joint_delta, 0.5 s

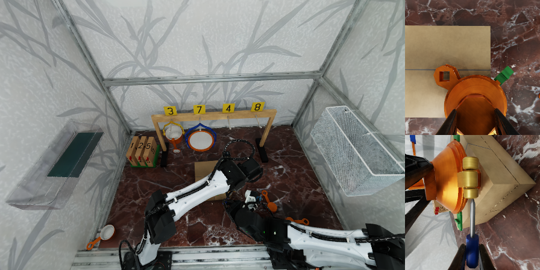R joints 70 65 29 2 30 103, 189 -32 133, 71 49 -50, -34 -38 -86, 12. L joints -60 116 111 -72 -26 -62, 279 -42 171, 48 4 -88, 8 -100 0, 42. Camera -54 50 869, 65 1 -76, -2 -100 -3

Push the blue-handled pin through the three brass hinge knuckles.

R470483492503473479488 L499496493506499497458
